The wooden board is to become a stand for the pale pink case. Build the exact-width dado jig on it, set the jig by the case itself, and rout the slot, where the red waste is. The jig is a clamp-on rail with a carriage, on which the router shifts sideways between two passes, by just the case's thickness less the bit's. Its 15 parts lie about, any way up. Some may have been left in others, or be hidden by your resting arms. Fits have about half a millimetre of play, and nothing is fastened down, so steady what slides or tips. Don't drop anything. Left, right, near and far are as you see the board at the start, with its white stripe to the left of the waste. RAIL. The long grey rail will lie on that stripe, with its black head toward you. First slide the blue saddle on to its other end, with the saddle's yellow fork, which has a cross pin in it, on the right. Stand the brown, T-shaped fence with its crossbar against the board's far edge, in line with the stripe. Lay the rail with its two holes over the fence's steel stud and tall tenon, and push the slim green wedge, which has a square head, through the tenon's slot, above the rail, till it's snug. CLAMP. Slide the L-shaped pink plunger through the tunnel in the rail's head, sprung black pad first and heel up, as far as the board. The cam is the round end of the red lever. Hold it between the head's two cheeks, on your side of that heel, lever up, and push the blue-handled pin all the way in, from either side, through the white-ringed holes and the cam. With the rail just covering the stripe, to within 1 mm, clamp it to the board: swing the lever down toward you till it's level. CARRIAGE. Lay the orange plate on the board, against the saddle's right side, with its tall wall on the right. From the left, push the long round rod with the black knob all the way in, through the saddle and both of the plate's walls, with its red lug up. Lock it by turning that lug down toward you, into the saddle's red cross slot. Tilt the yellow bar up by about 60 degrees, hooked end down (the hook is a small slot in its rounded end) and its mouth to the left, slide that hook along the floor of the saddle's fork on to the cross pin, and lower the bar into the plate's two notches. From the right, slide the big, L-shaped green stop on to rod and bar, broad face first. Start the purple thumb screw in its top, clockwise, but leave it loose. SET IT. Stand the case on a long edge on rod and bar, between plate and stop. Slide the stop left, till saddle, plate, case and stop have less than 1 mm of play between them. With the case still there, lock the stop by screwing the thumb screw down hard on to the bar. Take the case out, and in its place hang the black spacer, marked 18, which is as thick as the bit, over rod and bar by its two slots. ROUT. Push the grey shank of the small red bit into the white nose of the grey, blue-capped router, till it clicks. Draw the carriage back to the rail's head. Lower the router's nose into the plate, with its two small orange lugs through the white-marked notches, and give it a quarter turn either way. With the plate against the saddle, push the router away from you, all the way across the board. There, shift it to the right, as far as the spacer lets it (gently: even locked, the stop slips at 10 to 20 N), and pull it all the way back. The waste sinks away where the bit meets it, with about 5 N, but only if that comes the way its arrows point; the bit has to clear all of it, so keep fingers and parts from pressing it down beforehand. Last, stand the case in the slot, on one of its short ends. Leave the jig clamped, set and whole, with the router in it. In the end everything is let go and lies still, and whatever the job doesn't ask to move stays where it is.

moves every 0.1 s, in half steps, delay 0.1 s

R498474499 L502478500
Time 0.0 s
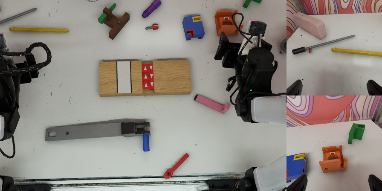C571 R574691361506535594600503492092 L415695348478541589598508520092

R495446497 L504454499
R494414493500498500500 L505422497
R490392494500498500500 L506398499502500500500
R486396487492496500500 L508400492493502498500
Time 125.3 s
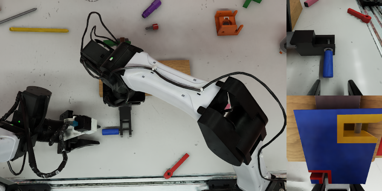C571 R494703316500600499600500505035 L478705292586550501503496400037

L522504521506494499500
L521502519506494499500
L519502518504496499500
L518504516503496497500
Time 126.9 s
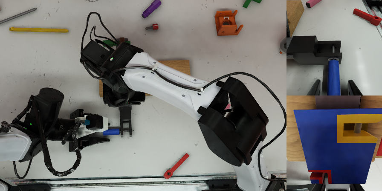C571 R494703316500600499600500506035 L484708295587550504506499400037

hold
L500502500500500500463
L500502500500500500463
L500502498500500500485
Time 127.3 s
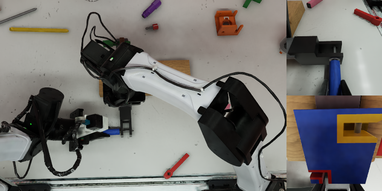C571 R494703316500600499600500506035 L484708295587550505506499400016

L500502498498500500485
L500502498498500500485
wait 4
L489502499
L480502501
L470502497
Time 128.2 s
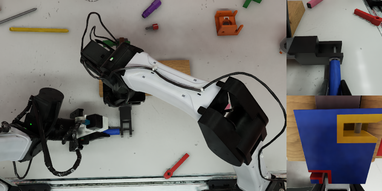C571 R494703316500600499600500506035 L484708295587549505506499400016

L462502495
R506500499 L457502492
R511500495 L456504490
R519502493496496493490 L458506490
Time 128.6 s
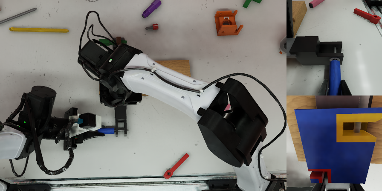C571 R491703316495600501600505505035 L480707296588548505506499400016

R527502493495496489490 L469508489
R533504492496496484490 L470510489496500507490
R537504491496496483490 L470510489496498507490
R539504492496496483490 L469510489496498507490
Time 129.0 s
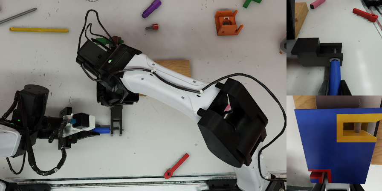C571 R488703316491600501600509504035 L477706296588547505505501400016

R543504491495496481490 L466512488496498507490
R548504492497496478490 L465514490496498507490
R552506493496496476490 L470514489494498508490
R558506492496494474490 L475516490494498508490
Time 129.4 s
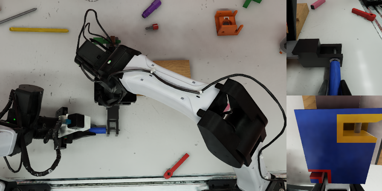C571 R486703316487599501599513504035 L475706296589546505505502400016

R562506493495494472490 L479516489494496510490
R562506493495494472490 L481518490494496510490
R562506493495494472490 L481518490492496510490
R562506493495494472490 L481518490492496510490
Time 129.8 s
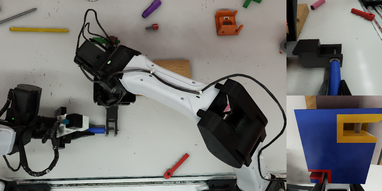C571 R485703316487599501599513503035 L474705296589546505504502400016

R562506493495494472490 L481518490492496510490
R562506493495494472490 L481518490492496510490
R562506493495494472490 L481518490492496510490
R562506493495494472490 L481518490492496510490
R562506493495494472490 L481518490492496510490
R562506493497494472490 L481518490492496510490
R562506493497494472490 L481518490492496510490
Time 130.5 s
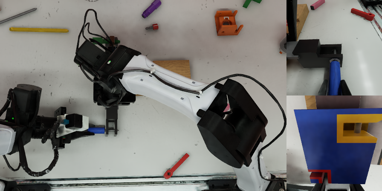C571 R485703316487599501599513503035 L474705296589546504504503400016

R562506493497494472490 L481518490492494510490
R562506493497494472515 L483518490492494510490
R562506493497494472515 L483518490492494510490
R562506493497494472514 L483518490492494510490
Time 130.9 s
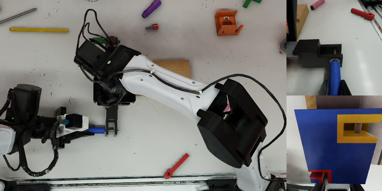C571 R486703316488599501599512505042 L474706296589546504504502400016

R550506496497500478500 L484516492492496510490
R548506494497504478500 L486516493494496510490
R546506495495506481500 L488514493494496508490
R544506493495508481500 L490516494494496508490
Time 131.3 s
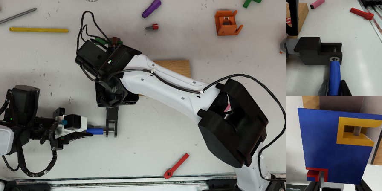C571 R488703316490600501599510510050 L473705295589546505504502400016

R544506493495508481500 L492516494494498508490
R542492494495508481500 L492514494496498507490
R527474493497506486500 L497512495497500505490
R527456493497506488500 L497512495497500505490
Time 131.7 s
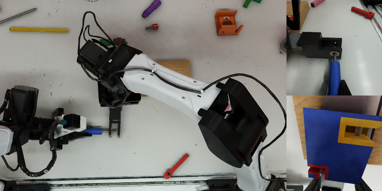C571 R490702316495600501599505509050 L473706295588547505505501400016

R519442493496506493500 L497512495495500505490
R480448503502504510500 L497510495495500505490
R453456510505502521500 L497510495495500505490
R447472509506502525500 L497510495495498505490
